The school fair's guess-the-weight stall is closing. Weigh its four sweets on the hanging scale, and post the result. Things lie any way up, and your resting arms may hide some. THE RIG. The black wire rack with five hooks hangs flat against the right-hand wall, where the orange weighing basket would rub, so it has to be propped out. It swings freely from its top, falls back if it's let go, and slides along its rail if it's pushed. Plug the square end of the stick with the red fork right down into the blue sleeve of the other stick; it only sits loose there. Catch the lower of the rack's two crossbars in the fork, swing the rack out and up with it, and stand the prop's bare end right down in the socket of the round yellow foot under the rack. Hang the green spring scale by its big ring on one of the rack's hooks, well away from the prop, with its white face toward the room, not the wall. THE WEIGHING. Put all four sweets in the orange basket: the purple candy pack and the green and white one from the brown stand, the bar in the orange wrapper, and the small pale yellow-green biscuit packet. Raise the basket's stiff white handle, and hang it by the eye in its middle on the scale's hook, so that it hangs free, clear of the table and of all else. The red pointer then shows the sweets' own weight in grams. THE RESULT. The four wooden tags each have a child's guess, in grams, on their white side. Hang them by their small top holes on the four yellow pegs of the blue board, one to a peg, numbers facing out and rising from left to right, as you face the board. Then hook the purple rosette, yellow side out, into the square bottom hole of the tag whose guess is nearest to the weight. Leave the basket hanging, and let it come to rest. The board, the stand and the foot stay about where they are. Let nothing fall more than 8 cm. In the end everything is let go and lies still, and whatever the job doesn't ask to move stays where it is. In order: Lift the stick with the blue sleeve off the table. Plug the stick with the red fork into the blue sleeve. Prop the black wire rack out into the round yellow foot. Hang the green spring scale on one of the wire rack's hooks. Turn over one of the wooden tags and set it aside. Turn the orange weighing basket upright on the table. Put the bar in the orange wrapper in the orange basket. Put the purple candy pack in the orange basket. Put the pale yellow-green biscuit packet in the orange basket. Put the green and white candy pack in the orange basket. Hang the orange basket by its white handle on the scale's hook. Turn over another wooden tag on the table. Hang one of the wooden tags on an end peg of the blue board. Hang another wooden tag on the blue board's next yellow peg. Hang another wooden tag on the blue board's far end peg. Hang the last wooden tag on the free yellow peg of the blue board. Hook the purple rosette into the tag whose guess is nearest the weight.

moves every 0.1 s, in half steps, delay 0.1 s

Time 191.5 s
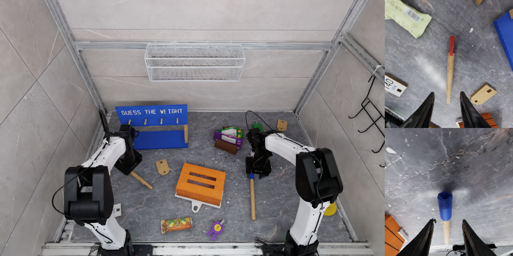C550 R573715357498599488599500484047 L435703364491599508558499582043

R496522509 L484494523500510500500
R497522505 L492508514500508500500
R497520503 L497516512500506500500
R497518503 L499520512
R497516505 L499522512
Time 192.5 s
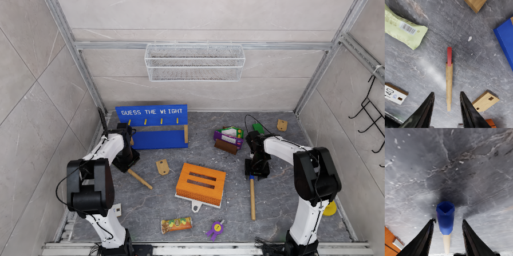C550 R573719357498599489599500484047 L432707366491599505560501580043

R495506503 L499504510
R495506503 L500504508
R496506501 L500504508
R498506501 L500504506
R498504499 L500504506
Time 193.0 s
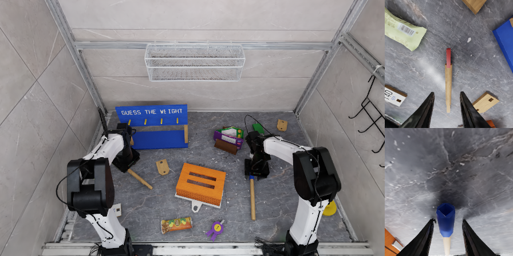C550 R572720358498599490599501484047 L432708366491599506560500580043

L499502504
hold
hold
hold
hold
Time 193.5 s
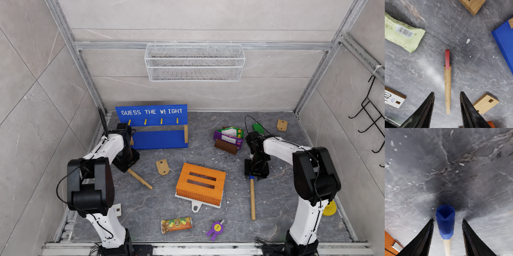C550 R572720358498600490599501483047 L432708367491599507561500579043

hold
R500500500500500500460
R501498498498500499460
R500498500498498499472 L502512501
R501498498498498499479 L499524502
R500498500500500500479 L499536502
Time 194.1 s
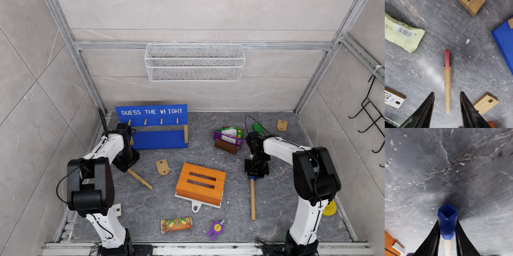C550 R572720358497599490599501483022 L432709367491599507561500579043

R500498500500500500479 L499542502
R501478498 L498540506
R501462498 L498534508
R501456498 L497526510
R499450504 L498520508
